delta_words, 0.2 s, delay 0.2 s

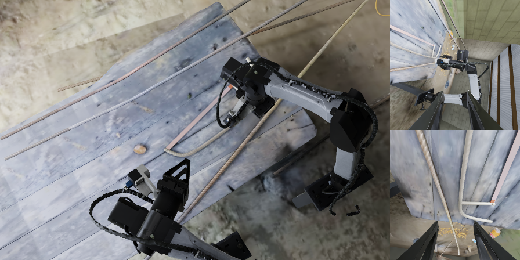R 184 1145 423, 11 99 7, -68 2 74, 60. L -21 934 185, 40 30 87, 3 -95 31, 40. Camera 1253, 0 96 29, 100 0 0

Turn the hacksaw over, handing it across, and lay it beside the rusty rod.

R right 1 up 1 near 1 tipaway 0 open 1 L close 1
